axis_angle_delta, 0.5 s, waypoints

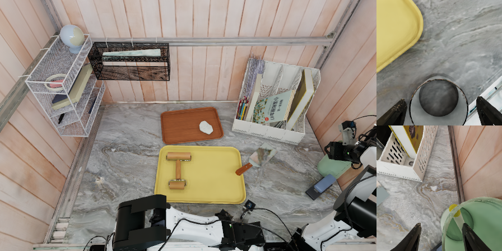R 343 -532 145, 64 -6 -77, -9 -100 0, 53. L 85 -117 36, 38 -33 -86, -64 -77 1, 89. Camera -120 62 880, 63 -1 -78, -1 -100 0

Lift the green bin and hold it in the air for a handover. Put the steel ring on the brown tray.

right position: 0.2 -0.2 0.0; rotation: -0.80 -0.44 0.41 0.7; gripper: 5.2
left position: 0.0 0.2 -0.5; rotation: 0.92 0.22 0.31 0.4; gripper: 9.0
